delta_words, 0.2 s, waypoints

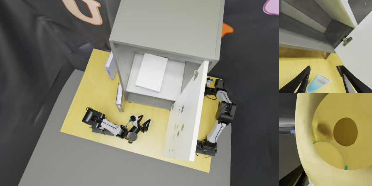R 470 1470 517, -80 49 36, 43 87 -22, 83. L 43 1345 240, 66 10 75, 66 -55 -51, 75. Camera 1519, 0 95 31, 100 0 0

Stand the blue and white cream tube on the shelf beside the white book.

R right 1 down 3 away 1 tipright 1 close 41 L left 11 down 34 near 21 tipaway 7 cw 7 tipleft 11 open 1
